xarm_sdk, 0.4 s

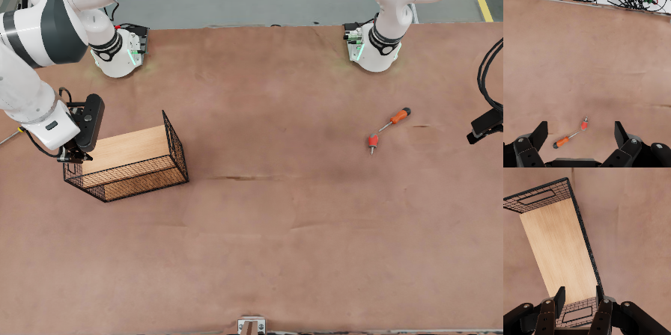R 533 -392 338, 0 -2 -100, 100 -4 0, 45. L 585 511 463, 6 -10 -99, 9 -99 10, 89. Camera 858 30 1040, -36 -1 -93, 1 100 -2
right.set_servo_cartesian([533.3, -391.7, 338.0, -179.9, 1.4, 88.0])
right.set_gripper_position(427)
left.set_servo_cartesian([584.7, 510.9, 462.5, 174.0, -2.9, 5.2])
left.set_gripper_position(850)

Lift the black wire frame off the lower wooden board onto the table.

right.set_servo_cartesian([539.1, -369.0, 322.4, -180.0, -0.1, 97.6])
right.set_gripper_position(426)
